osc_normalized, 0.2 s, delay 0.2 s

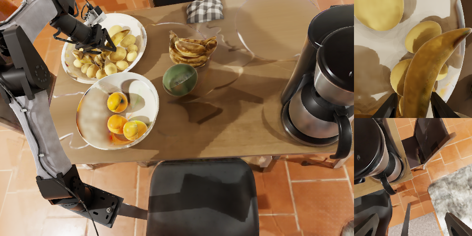R 282 -354 324, 49 0 -87, 2 -100 1, 92. L 465 442 67, 23 -35 -91, 14 -91 38, 47. Camera 45 -75 689, 35 29 -89, 33 -93 -17

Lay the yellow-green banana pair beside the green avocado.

[0.000, 0.000, 0.000, 0.000, 0.000, 0.000, -1.00, 0.002, -0.006, 0.013, 0.000, 0.000, 0.000, 0.21]
